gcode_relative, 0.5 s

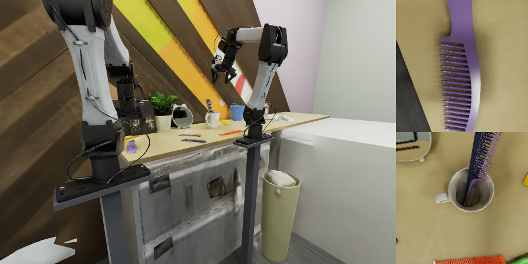R 281 -361 288, 51 -6 -86, -8 -100 2, 91. L 247 171 82, 23 -10 -97, -31 -95 2, 75. Camera -448 375 230, 77 -60 -22, -62 -79 -1

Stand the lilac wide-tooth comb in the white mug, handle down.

T1 G91 G1 X-10.8 Y6.0 Z8.6 A1.2 B4.8 C2.6 S92.2
T2 G91 G1 X0.4 Y0.1 Z0.5 A-0.2 B-0.1 C0.2 S74.4
